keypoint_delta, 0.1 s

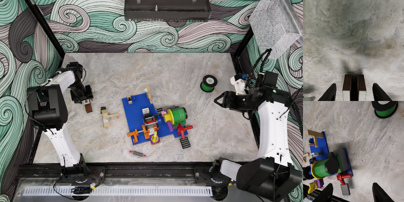R 307 669 359, -41 81 42, 89 45 0, 58. L -351 859 467, -1 100 1, 94 1 34, 55. Camera 890, 1 88 48, 100 -1 0

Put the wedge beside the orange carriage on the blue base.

R500500500504502500496498500 L499500500495499499504499502
